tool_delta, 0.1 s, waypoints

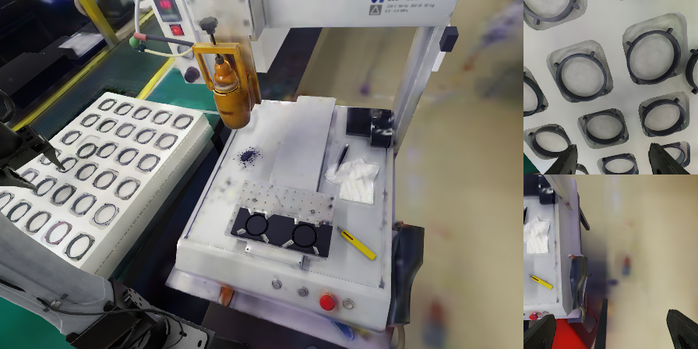R 332 202 113, 15 88 45, 95 0 -31, 92. L -510 359 310, -2 100 1, 66 0 75, 60. Camera 522, -12 80 58, 99 15 0

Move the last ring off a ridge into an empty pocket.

R500500500500500500500 L524528495501505488501
